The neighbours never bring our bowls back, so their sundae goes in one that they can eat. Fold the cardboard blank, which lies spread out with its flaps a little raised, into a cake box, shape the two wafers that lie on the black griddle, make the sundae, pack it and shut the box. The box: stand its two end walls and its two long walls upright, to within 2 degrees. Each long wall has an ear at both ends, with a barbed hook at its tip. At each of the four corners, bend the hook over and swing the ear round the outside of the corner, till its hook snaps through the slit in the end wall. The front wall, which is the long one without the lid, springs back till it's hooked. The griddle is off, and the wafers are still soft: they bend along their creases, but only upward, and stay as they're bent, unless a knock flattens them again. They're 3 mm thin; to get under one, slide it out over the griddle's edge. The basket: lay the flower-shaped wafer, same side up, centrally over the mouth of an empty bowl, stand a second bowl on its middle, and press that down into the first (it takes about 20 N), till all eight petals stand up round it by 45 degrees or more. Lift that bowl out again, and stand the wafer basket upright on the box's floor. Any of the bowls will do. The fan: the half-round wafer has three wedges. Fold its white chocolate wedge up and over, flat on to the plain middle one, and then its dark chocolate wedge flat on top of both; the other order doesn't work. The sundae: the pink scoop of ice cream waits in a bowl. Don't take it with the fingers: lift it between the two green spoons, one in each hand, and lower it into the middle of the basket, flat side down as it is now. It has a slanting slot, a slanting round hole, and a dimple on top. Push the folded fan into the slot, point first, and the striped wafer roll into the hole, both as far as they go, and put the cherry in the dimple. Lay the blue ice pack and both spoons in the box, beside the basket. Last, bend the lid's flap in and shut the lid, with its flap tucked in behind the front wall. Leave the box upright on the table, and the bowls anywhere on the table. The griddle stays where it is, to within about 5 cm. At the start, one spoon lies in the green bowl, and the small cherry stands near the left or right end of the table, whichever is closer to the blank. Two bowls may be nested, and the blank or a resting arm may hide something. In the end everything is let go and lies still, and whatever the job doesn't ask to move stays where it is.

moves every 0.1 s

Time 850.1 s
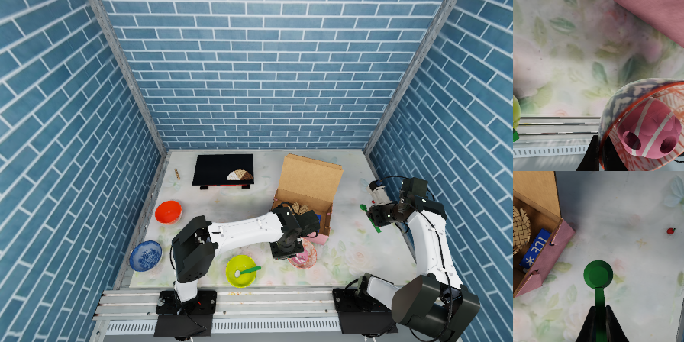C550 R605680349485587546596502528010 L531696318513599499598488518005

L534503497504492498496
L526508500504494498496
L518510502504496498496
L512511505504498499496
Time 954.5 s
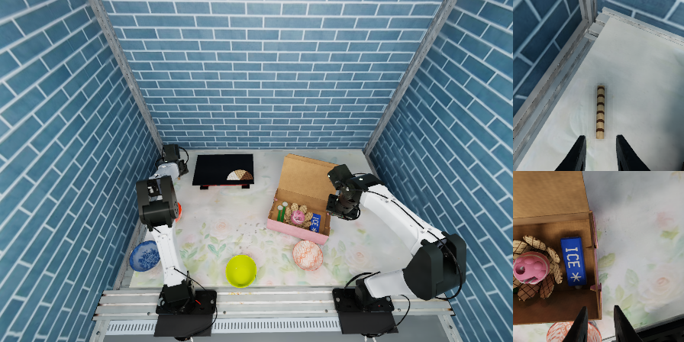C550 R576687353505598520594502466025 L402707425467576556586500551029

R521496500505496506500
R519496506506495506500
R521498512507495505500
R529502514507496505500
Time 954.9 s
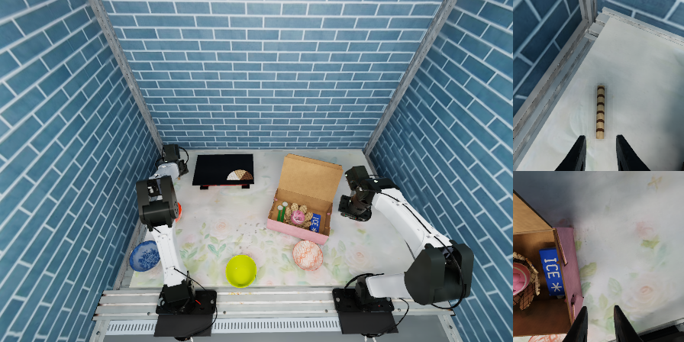C550 R590689353505598521593503464025 L402707425467576556586500551029

R520500512507496504500
R517501517507494504507
R517504522507494504507
R525509525506495504500
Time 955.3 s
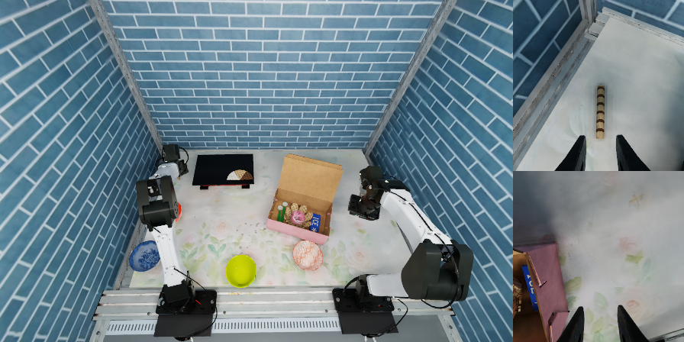C550 R598690356506597523594503465032 L402707425467576556586500551029

R519508522505496504500
R518505525507495503500
R519500530509495503500
R526499535510496502500
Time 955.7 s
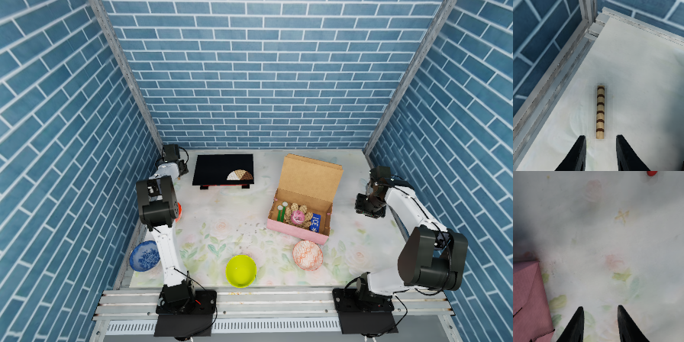C550 R609696361507597523594502465032 L402707425467576556586500551029

R521496533510496502500
R521493537512496501500
R523492540513496501500
R528494543512496501500
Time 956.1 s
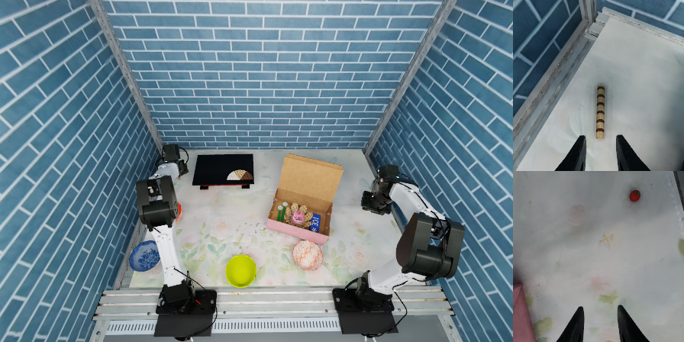C550 R618699368509596525594501465032 L402707425467576556586500551029

R522494537511497501500
R521494537511496501500
R523495537511496501500
R523494538510497501500
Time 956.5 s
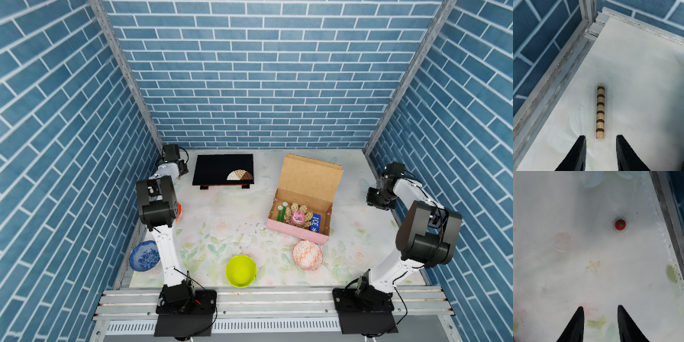C550 R626702374510596527594500466032 L402707425467576556586500551029

R525496538510497501500
R521495536510497501500
R520494535510497501500
R514493529509497501500
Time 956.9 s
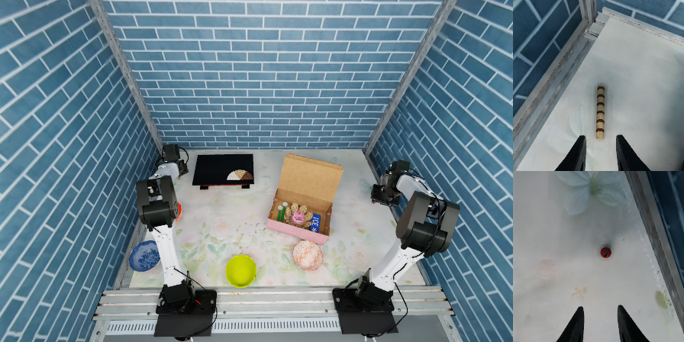C550 R635705381512595529594499465032 L402707425467576556586500551029

R511494527508497501500
R508494524508497502500
R508495523508497502500
R507494521507498502500
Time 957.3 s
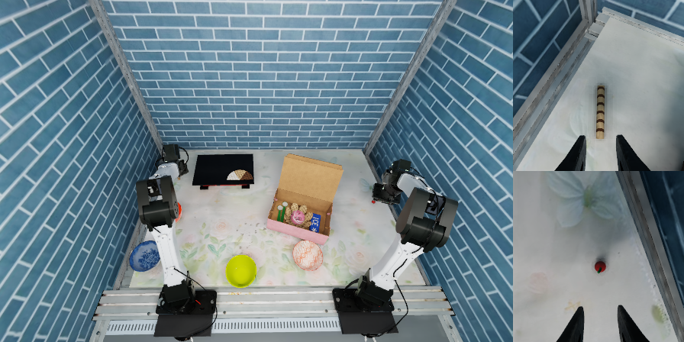C550 R638708384512595529594498466032 L402707425467576556586500551029

R506493521507498502500
R505492521507498502500
R505493520507498502500
R506494519507498502500
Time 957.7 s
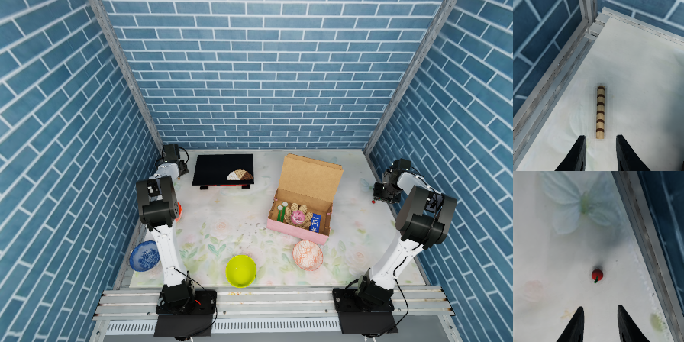C550 R640709386512595529594498467032 L402707425467576556586500551029

R505493518507498502500
R503491517507498502500
R501489516508498502500
R500488516508498502500
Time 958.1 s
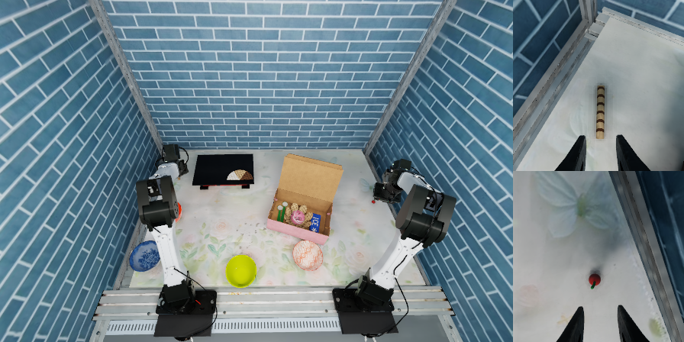C550 R641710386512595528594498467032 L402707425467576556586500551029

R499488515508499502500
R499489514507499502500
R499489514507499502500
R499489514507499502500
R499489514507499502500
R499489514507499502500
R499489514507499503500
R499489513507499502500
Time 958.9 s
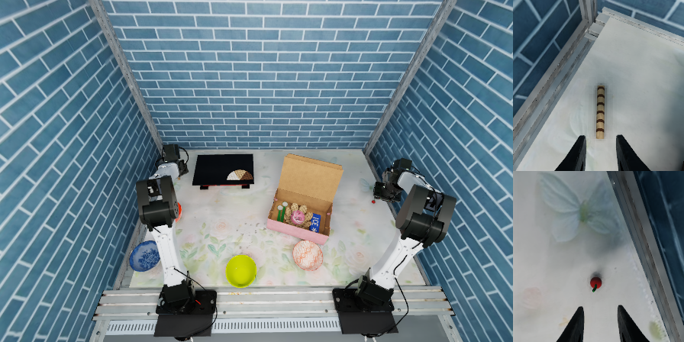C550 R641709388512594531595498467032 L402707425467576556586500551029

R499492510505499502500
R499495506504499502500
R499495505503499502500
R499495505503499502500
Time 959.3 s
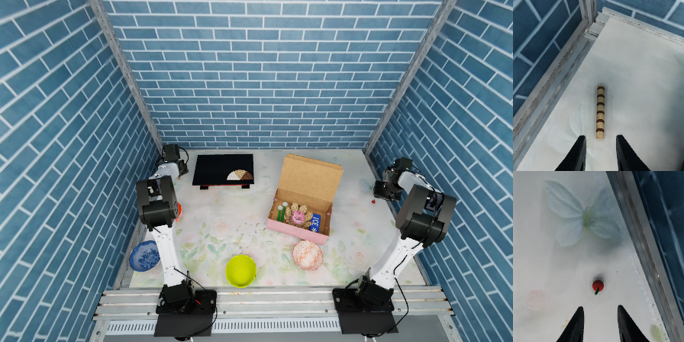C550 R641708389512594532595499468032 L402707425467576556586500551029

R499495505503500501500
R499495505503500501500
R499495505503500501500
R499495505503499501500
R499495504
R499495504
R499496504
R500496503
R500496503
R499496503
R498506501501500502500 L499504505500502499500
R496516498501500504500 L498508510501504499500
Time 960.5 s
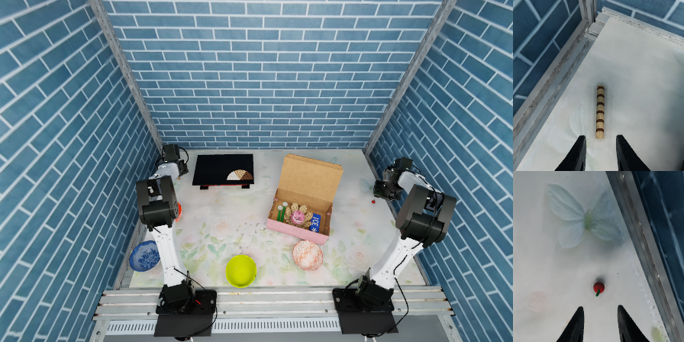C550 R641708390511593534595500468032 L402707425468576556586500550029

R497524498500500503500 L496514512501505499500
R497531496499500503500 L495520514501505500500
R497524497 L496520514501504500500
R498514498 L498521513500503500500
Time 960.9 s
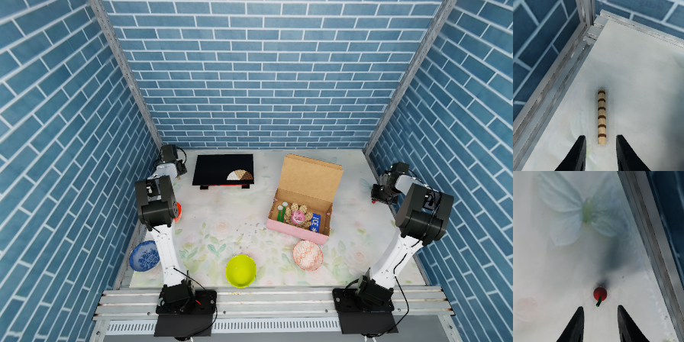C550 R641715389510594533595501468032 L401708426469576558588499548029

R498509500 L500527507498503500500
R498510500 L501532503498502499500
R498514498 L501533503
R497517496 L501536501
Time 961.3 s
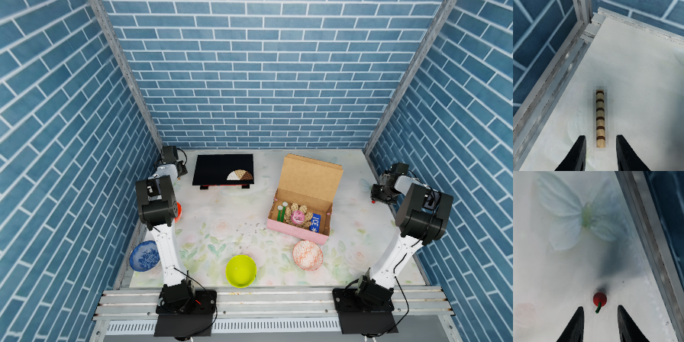C550 R641716390511593534595501468032 L401710426470575558588499547029

R496518496 L500537501497501499500
R497518496 L500536502497501499500
R497516497 L500534502
R497514497 L500532502
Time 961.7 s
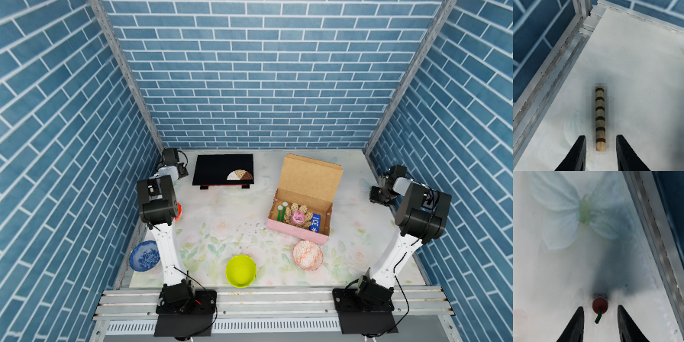C550 R641719390511593534595501468032 L401713426470576558588499547029

R497513497 L500531501
R497513497 L500531501
R497514496 L500532501
R496515495 L500532500497501500500
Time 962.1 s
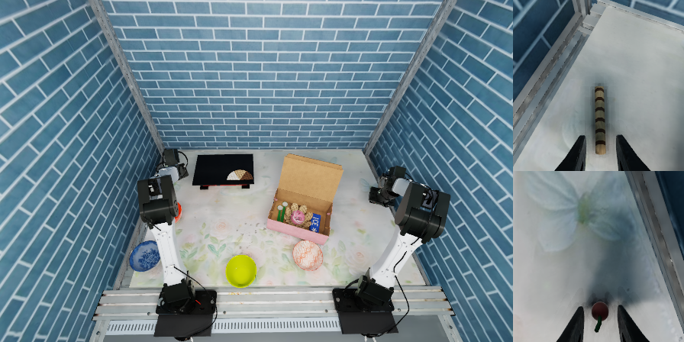C550 R641721390511593534595501468032 L401714426470576558588499547029

R496513495499500503500 L500533500497501500500
R496510496 L500532500497501500500
R498505499500500502500 L500530500497501499500
R500503501500500501500 L501528500497501499500
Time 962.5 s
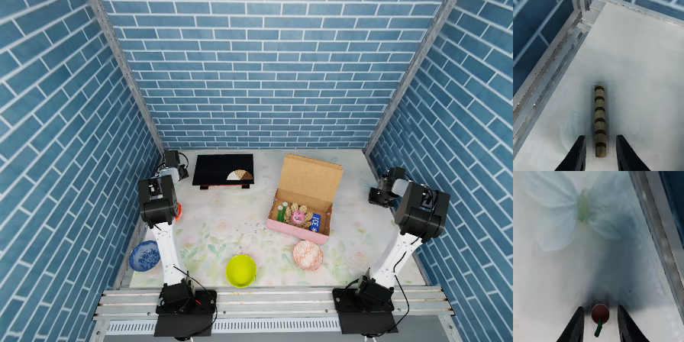C550 R641722390511593534595501468032 L401716426470576558588499547029

R500503500500500501489 L501527500497501499478
R500503500500500501489 L501527500497501499478
R500503500500500501494 L500527500497501499489
R500503500 L500527499497501499500
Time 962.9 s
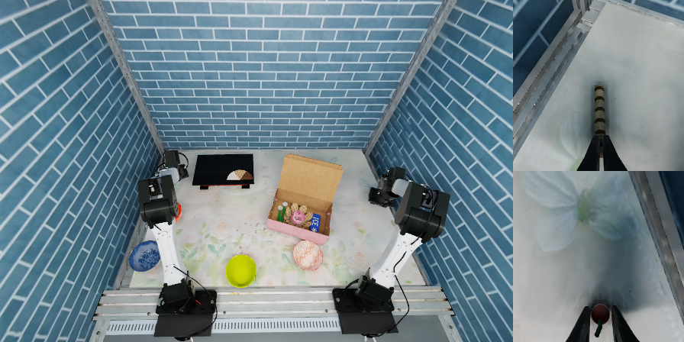C550 R641722390511593534595501468021 L401716426470576558588499547005

R500503500 L501527499497501499500
R500503500 L501527499497501500500
R500503500500500501488 L501527500497501500500
R500503500500500500488 L501526500497501500500
R500503499499500500493 L501525500497501499500
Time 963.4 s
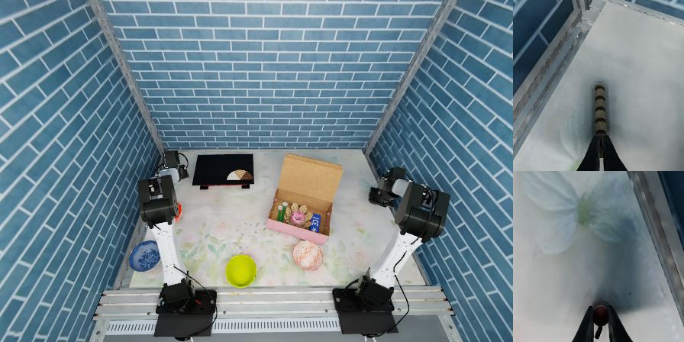C550 R641722390510593535595502468014 L401716426470576558588499547005

R499503498499500500495 L501526500497501499500
R499503498499500500495 L501526500497501499500
R499503498499500500495 L501526500497501499500
R499503498499500500504 L500523501497500500500
R499503498 L498521503498500501500
R499503498 L499506504499500501500
R499503498 L500491506500501500500
R499503498 L500481506
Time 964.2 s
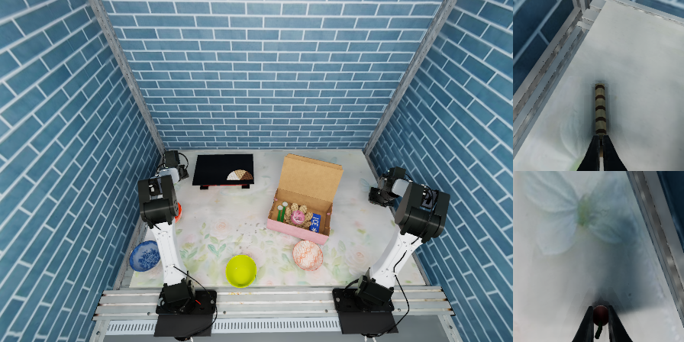C550 R641722391510593536595502468014 L401716426471576558588499547005

R499484498500500501500 L500469506
R498466499501500501500 L500460506
R498454498 L507451503
R499443500 L513446501
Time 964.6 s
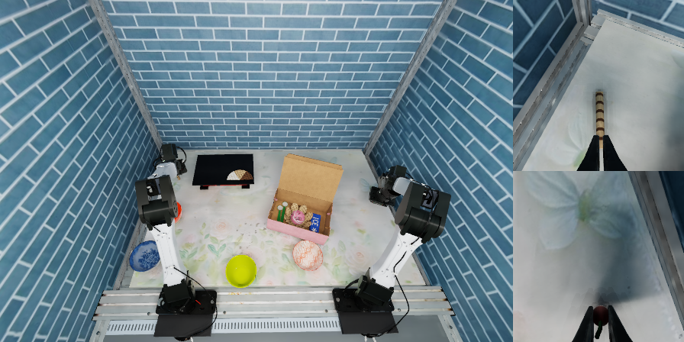C550 R641719390509594533595502468014 L401706427471576558588499547005

R487446493503494499500 L522453497500506501500
R474456484502489500500 L527461494497511502500
R462468476499484501500 L533470492494515503500
R467480479498486501500 L526482496495513502500
